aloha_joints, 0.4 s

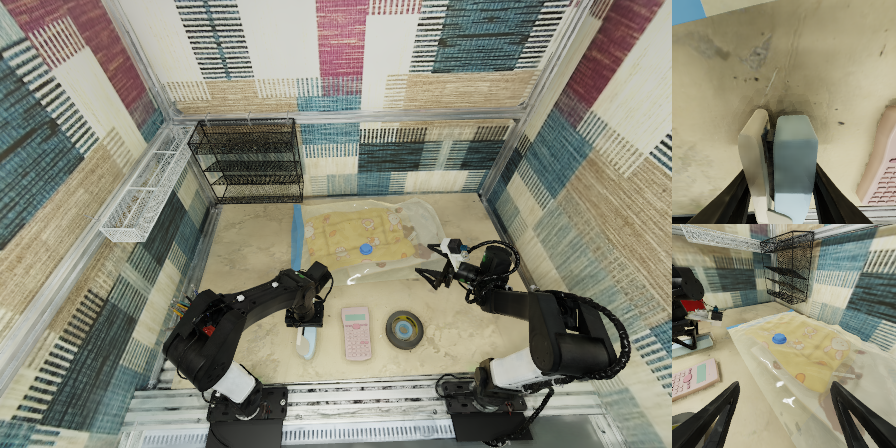R joints -8 84 26 39 -62 -19, 337 -202 152, 56 81 -17, 82 -57 1, 93. L joints -37 89 48 -48 0 -33, 199 157 33, 2 -2 -100, -6 -100 2, 54. Camera -122 65 874, 64 0 -77, -3 -100 -2
[-0.638, 1.546, 0.846, -0.835, 0.003, -0.576, 0.58, -0.145, 1.474, 0.446, 0.688, -1.091, -0.332, 0.99]

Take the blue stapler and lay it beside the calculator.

[-0.636, 1.554, 0.842, -0.861, 0.001, -0.575, 0.56, -0.146, 1.496, 0.433, 0.693, -1.083, -0.324, 1.00]
